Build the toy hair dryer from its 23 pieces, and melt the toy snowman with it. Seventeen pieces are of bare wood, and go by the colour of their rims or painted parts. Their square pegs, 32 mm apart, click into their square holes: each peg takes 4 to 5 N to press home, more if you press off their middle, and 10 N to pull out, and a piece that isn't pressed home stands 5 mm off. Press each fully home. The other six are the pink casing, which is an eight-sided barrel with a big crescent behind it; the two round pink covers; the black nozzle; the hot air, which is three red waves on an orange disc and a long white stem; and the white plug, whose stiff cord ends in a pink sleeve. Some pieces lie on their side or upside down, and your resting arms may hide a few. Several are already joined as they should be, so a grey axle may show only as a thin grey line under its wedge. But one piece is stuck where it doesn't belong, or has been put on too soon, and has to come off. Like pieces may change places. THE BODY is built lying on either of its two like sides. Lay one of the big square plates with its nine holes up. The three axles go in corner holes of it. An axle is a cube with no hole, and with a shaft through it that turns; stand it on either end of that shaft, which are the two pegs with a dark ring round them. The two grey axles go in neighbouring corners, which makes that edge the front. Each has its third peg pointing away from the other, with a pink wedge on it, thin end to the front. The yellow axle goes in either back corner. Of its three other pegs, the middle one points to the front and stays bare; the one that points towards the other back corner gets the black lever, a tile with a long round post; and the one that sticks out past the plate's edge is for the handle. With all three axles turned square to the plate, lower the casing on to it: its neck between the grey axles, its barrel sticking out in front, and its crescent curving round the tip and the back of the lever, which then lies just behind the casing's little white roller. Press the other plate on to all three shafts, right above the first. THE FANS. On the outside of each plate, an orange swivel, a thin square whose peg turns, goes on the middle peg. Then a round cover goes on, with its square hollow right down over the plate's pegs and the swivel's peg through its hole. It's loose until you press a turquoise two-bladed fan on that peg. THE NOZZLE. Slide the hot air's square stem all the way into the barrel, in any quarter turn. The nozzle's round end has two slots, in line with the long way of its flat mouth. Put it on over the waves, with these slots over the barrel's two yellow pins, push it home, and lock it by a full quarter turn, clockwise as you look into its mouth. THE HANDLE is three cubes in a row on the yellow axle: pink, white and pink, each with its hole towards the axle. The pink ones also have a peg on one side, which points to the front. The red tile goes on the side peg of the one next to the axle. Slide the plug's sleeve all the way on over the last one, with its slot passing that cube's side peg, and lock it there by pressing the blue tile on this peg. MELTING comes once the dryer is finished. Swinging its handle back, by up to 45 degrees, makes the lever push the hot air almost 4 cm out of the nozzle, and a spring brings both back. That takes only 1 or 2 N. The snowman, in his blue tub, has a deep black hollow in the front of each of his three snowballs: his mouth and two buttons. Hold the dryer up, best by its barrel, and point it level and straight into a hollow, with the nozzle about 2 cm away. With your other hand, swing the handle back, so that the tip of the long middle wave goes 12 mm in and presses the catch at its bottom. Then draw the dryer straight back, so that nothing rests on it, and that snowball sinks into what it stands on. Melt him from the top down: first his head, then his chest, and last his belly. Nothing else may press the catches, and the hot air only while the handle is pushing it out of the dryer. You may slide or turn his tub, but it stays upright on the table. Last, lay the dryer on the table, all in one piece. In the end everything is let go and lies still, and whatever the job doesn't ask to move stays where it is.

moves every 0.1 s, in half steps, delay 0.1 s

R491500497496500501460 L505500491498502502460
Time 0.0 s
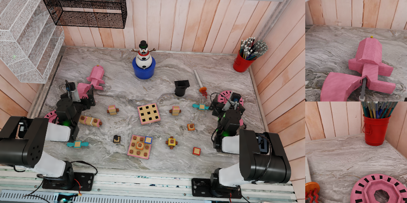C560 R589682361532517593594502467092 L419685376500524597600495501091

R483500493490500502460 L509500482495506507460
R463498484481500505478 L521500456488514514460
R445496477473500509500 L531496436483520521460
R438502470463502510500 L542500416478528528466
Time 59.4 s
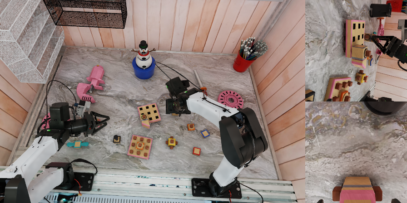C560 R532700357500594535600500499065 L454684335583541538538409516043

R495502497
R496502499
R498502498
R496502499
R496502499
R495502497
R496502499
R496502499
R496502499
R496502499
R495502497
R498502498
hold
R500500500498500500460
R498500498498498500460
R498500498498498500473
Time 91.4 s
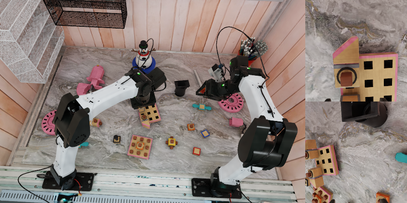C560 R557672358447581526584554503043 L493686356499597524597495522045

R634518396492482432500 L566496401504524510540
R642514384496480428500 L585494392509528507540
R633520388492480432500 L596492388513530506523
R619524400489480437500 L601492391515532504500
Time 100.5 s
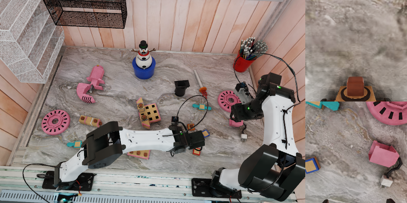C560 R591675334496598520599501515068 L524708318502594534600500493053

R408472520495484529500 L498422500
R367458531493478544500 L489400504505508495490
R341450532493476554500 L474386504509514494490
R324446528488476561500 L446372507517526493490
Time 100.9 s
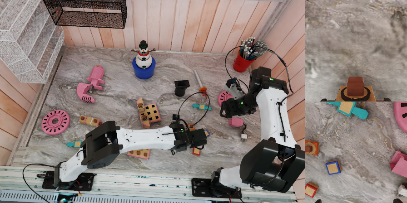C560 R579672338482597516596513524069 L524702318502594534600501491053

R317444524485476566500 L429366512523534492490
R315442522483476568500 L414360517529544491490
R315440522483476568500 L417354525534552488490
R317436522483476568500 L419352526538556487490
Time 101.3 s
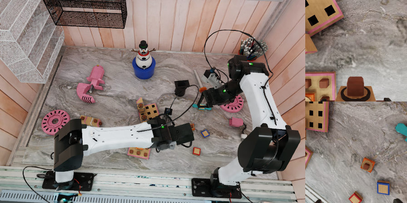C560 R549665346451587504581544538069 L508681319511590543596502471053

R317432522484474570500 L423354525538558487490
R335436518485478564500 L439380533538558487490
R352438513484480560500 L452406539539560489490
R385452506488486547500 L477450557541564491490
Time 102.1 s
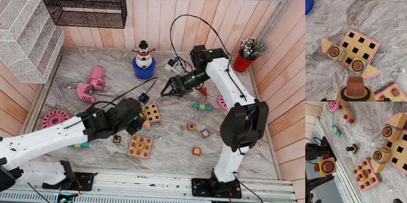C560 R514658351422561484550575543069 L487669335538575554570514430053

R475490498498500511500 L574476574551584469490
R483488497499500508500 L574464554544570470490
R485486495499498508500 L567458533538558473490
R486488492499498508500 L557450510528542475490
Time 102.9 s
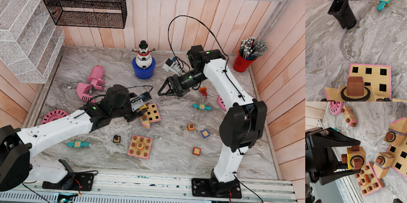C560 R512658352421559485549576542069 L493674349564560547540527412053

R488484490499496506500 L522468496507510484490
R488484490499496506500 L522468496505510485490
R486484490499496506500 L522470498505510485490
R486484492501496508500 L522470498505510485490
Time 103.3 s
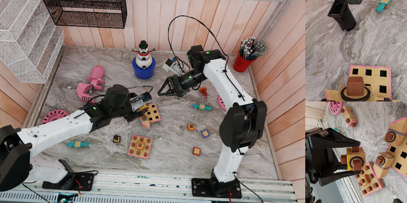C560 R512658352421559485549576542069 L494674348565560547539527412053

R486484492501496508500 L520470499506510487490
R486484492501496508500 L520468499508508486490
R486484492501496506500 L520468499508508486490
R486484492501496506500 L520468499505508485490
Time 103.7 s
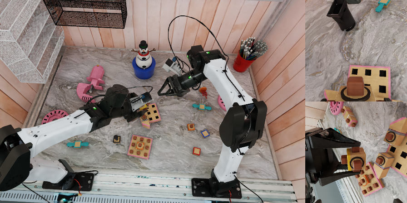C560 R512658352421559485549576542069 L494674348565560547539527412053

R489486494501498506500 L520468499505508485490
R491486493501498506500 L520468499507508484490
R491486493501498506500 L520468499508508486490
R491486493 L520468499508508486490
R491486493 L520468499506508487490
R493488493 L520468499506508487490
R493488493 L520468499506508487490
R493488493 L520468499506508487490
R493488493 L520468499506508487490
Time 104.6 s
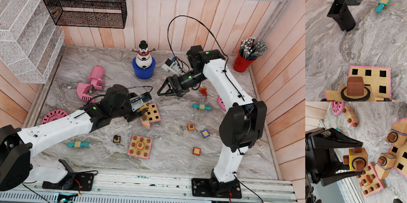C560 R512658351420559485549577542069 L494674348565560547539527412053

R493488493 L520468499506508487490
R493488493 L518470499506508487490
R495490495 L514472500506506489490
R495492497 L510478500505504491490
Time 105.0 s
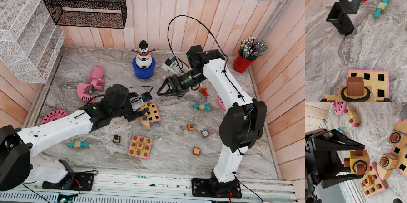C560 R511657351420557484547578542069 L495672348568557546537526411053

R498492498 L506482501505502493490
R498494498 L504486501503502495490
R500494498 L502488502
R500494498 L502488500
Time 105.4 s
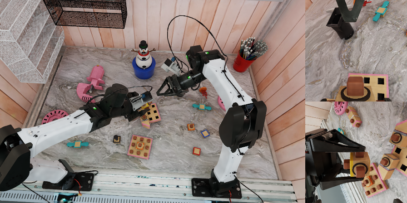C560 R511657351419557484547578542069 L496671348569556545537526411053

R500494498 L502488502
R498494498 L502488502
R500494498 L502488502
R500494498 L502488502
R500494498 L502488500
R500494498 L502488502
R500494498 L500490502
R500494498 L500490502
R500494498 L500490502
R485506495 L500494500
R470516489500500502500 L500500500500500500490
R459528487
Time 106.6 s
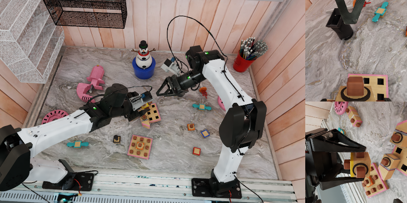C560 R509658349420557483546578542069 L496671348570555545537526411053

R456532491498502502500
R457532499
R458532501501504504500
R471520507503504504500
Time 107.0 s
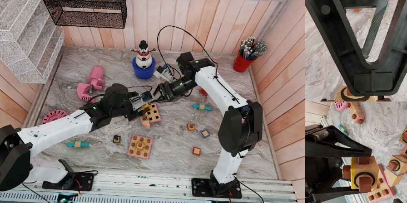C560 R502664346420556481546579541069 L496671348570555545537526411053

R484506511503504504500
R495498515503506504500
R498496511
R499498508
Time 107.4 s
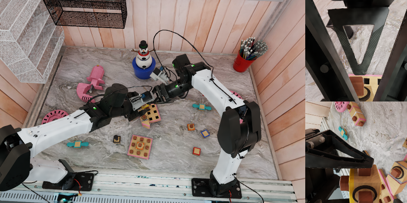C560 R500665346419555482545579541069 L496671348570555545537526411053

R501498506
R501500506
R503500504
R503500504
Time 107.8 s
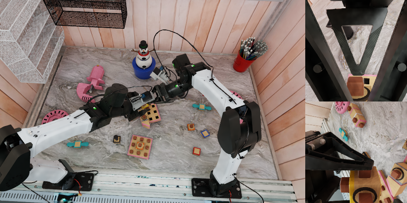C560 R500665347418555482545580541069 L496671348570555545537526411053

R503500504
R503500504
R503500504
R503500504
R503500504
R503500504
R501500504
R490508502
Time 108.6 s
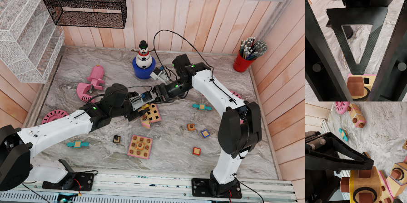C560 R500665347418555482545580540069 L496671348570556545537526411053

R477516498
R469522495502500498500
R462524494
R474516500
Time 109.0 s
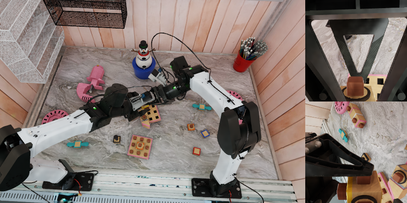C560 R496668345418554481544580540069 L496671348570556545537526411053

R487512508
R498508511504504497500
R499508508
R501508506
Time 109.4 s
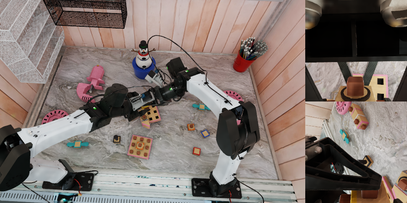C560 R494669345418554482544581540069 L496671348570556545537526411053

R501506506
R501504506503500495500
R501506504503500495500
R501506504
R501504504
R501506504
R501504506503500495500
R501506504
R501506504503500495500
R501504506503500495500
R501506506503500495461
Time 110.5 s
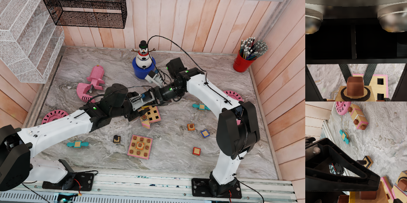C560 R494669345418554482544581540069 L496671348570556545537526411053

R501506504503500495461
R501506504503500495480
R498502502504500497489
R498502502502500498489
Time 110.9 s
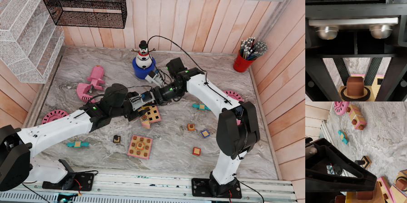C560 R495669346418555483545580540042 L496671348570555545537526411053

R498502502502500498489
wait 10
L502500500
L502500500500500500514
L502500498500500500513
L502500498500500500510
R503500504
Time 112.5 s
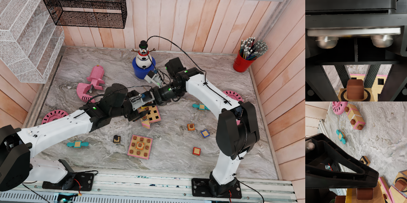C560 R494669346419557483546578541042 L496671348570555545537526411065

R505498503
R505498503
R502498502 L495496495
R502498502 L490492492
L477482484
R504500501 L465472476
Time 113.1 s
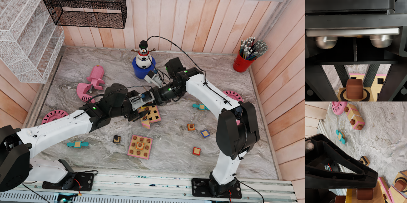C560 R494669346419557483546578541042 L496670348570555545537526411065

R504500501 L450470468498502502500
R504500501 L441480462495502505500
R504500501 L433514455487508517500
R502500502 L430544445478514528500
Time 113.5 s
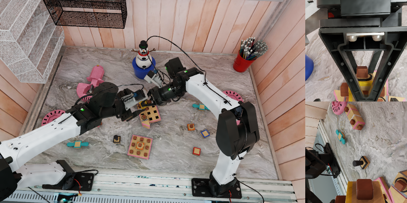C560 R494669346419557483546578541042 L489662345570553547538528412065

L411576434467524542500
L395592421459530554500
L382594407454536561500
L378588395454542561500
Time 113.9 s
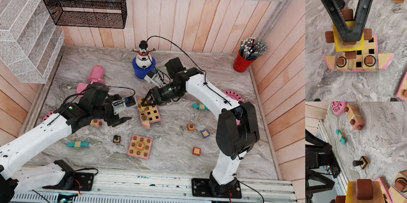C560 R494669346419557483546578541042 L473673338558575532524522405065

L389578397455542557500
L398574402456538550500
L429562421464530537500
L451554439472522527500
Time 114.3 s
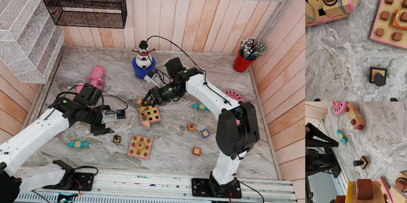C560 R494669345419556483546579541042 L458683327540591509505508400065

L475546460483514517500
L485544470486508511500
L490534475489504508500
L493522483491504506500
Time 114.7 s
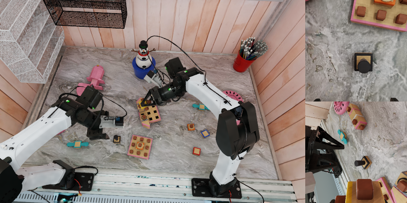C560 R494669345419555483545579541042 L456688324535594503500503400065

R502504502 L493516485492502503500
L493514485492502503500
L495514485492502503500
L495514483492502503500
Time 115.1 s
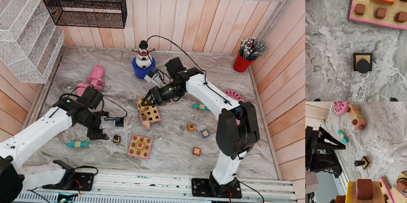C560 R494669346419555483545579541042 L456688324535594503499503400065

L495514483492502503500
L493514483492502503500
L493514483492502503500
L493514483492502503500
L493514483492502503500
L493514483492502503500
L495512485492500503500
L496510487492500503500
L496508487492500503500
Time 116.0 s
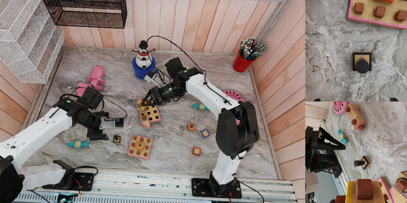C560 R494669346419556483545579541042 L456689323535594502499503400065

L494508487492500503500
L494508487492500503500
L494508487494500503500
L496508487494500503500
L496508487492500503500
L494508487492500503500
L494508487492500503500
L496508487492500503500
L504528485492502503500
L512546486492502501500
L516562485494502501500
L519564491
L522560498
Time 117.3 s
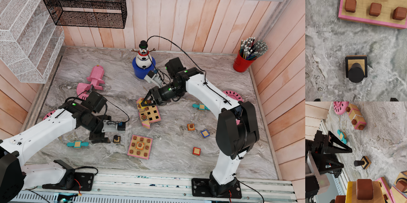C560 R494669346419556483545579541042 L457695321534594499496501400065

L525558504
L525560504
L525560504
L517540503
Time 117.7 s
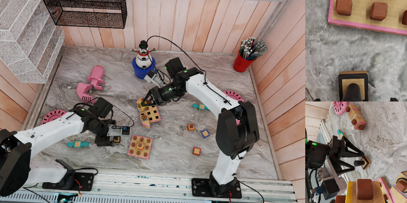C560 R494669346419556483545579541042 L461706321533594498495500400065

L511520504
L505506505
L502506498
L497506494
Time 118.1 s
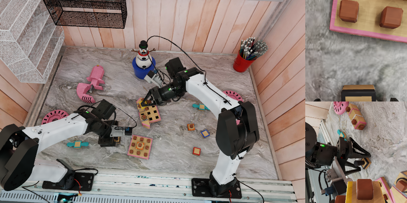C560 R494669346419556483545579541042 L462707323535594501496502400065

L497508492494498503500
L496508490494498503500
L496508490494498503500
L496506490494498503500
L496506490494498503500
L496506490494498503500
L496506490494498503500
L496506490494498503500
L495506493494498503500
L495504493
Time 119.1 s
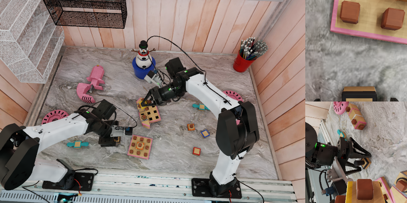C560 R494669346419556483545579541042 L463708322535594500497502400065

L497504494
L497502496
L497502496
L497502496
L497502496
L497502496
L497502496
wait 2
L500500498500500500460
L500500498500500500460
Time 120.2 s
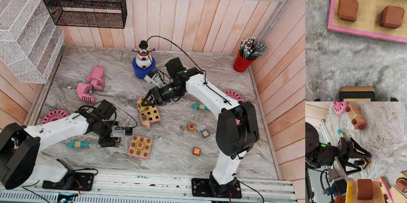C560 R494669346419556483545579541042 L462708322534594499497500400046

L500500498500500500473
L500500498500500500489
L500500498500500500489
L500500500500500500490
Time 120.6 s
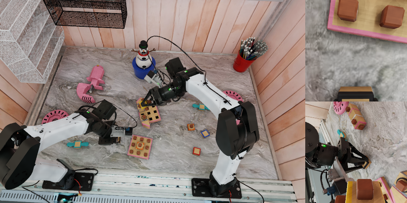C560 R494669346419556483545579541042 L462708322534594499497500400030

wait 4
R504500499494502499490 L500490500
R506502499487506498490 L498478500
R516506499469514495490 L502450502
R522508500452524494490 L505422505
R532512498429534490490 L525404516507496493490
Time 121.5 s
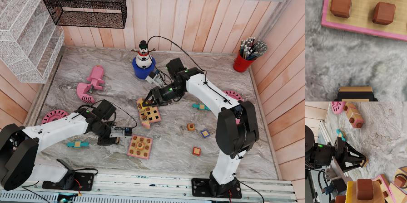C560 R496671346419556481549582530042 L462704321533594498497498400030

R538510497413542489490 L540404518508492488490
R540508495403546488490 L565410523509484484490
R540504495397548489490 L587410532511476480490
R538500495397548489490 L609400546516470473490
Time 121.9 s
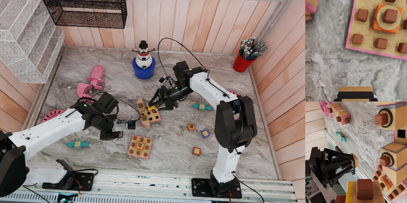C560 R504676346418552476557580482042 L471691323539592503501503400030

R537498494394548488490 L624392558519464468490
R537498494392548488490 L631392567520460464490
R537498494392550488490 L634390572520458462490
R535496494401546489490 L622396570520460464490
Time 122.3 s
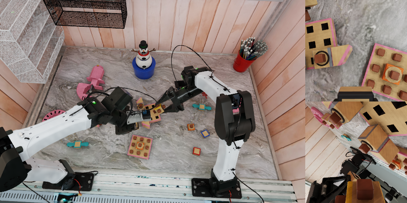C560 R511679346415545472550555433042 L489677329549586516516510402030

R531496493409542489490 L609402568519462466490
R518492487426530493490 L581420555518470473490
R509486482440522494490 L559436547514476477490
R499476482459514497490 L534454535511484484490
